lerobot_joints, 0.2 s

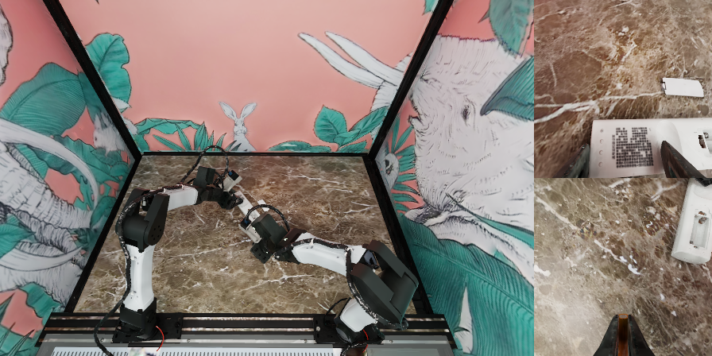R joints 49 87 48 -17 0 -4, 242 -21 66, 35 43 -83, 79 -61 2, 9. L joints -20 125 79 -5 33 22, 476 73 27, 36 -67 -65, -80 -58 16, 65. Camera -119 -57 880, 63 0 -77, 1 -100 0
{"right_j1.pos": 49.5, "right_j2.pos": 87.4, "right_j3.pos": 48.3, "right_j4.pos": -16.8, "right_j5.pos": -0.3, "right_j6.pos": -3.9, "right_grip.pos": 10, "left_j1.pos": -19.6, "left_j2.pos": 125.2, "left_j3.pos": 79.0, "left_j4.pos": -4.7, "left_j5.pos": 32.9, "left_j6.pos": 22.1, "left_grip.pos": 71}

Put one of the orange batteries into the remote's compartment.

{"right_j1.pos": 46.3, "right_j2.pos": 93.5, "right_j3.pos": 53.7, "right_j4.pos": -10.7, "right_j5.pos": 0.3, "right_j6.pos": -2.9, "right_grip.pos": 4, "left_j1.pos": -19.6, "left_j2.pos": 125.2, "left_j3.pos": 79.0, "left_j4.pos": -4.7, "left_j5.pos": 32.9, "left_j6.pos": 22.1, "left_grip.pos": 70}
